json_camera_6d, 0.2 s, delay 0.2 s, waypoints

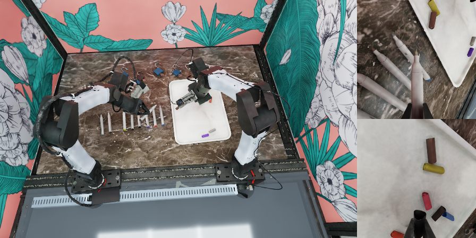R 78 -97 974, -18 25 95, -52 -85 13, 10. L -147 -30 940, 68 33 65, 67 7 -74, 11. Camera 888, -2 -47 -88
{"right": {"position": [0.078, -0.097, 0.974], "rotation": [-0.836, 0.470, -0.284, -0.519, -0.845, 0.128], "gripper": 0.010}, "left": {"position": [-0.147, -0.030, 0.940], "rotation": [0.288, -0.941, 0.177, 0.674, 0.068, -0.736], "gripper": 0.011}}

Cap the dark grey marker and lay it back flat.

{"right": {"position": [0.000, -0.110, 0.959], "rotation": [-0.763, 0.554, -0.334, -0.528, -0.832, -0.173], "gripper": 0.000}, "left": {"position": [-0.122, -0.045, 0.927], "rotation": [0.354, -0.930, 0.097, 0.506, 0.104, -0.856], "gripper": 0.000}}
